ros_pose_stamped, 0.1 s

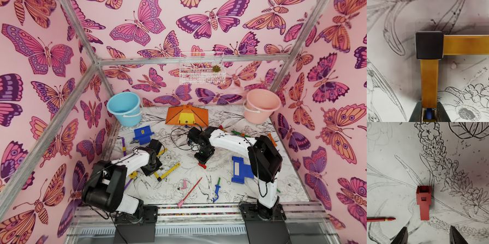R 253 -41 69, -1 -1 -100, 73 -69 0, 42. L 221 252 18, 11 9 -99, 62 -78 0, 14. Camera -118 65 872, 63 0 -78, -2 -100 -2
right_pose: {position: {x: 0.2527, y: -0.0406, z: 0.0691}, orientation: {x: 0.919, y: 0.395, z: -0.009, w: 0.002}}
right_gripper: {position: 0.0422}
left_pose: {position: {x: 0.2206, y: 0.2515, z: 0.0183}, orientation: {x: -0.942, y: -0.329, z: -0.066, w: 0.024}}
left_gripper: {position: 0.0137}

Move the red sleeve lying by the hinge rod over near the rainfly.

right_pose: {position: {x: 0.2522, y: -0.0331, z: 0.0723}, orientation: {x: 0.917, y: 0.398, z: -0.005, w: -0.003}}
right_gripper: {position: 0.0424}
left_pose: {position: {x: 0.2207, y: 0.2514, z: 0.0183}, orientation: {x: -0.942, y: -0.329, z: -0.066, w: 0.024}}
left_gripper: {position: 0.0000}
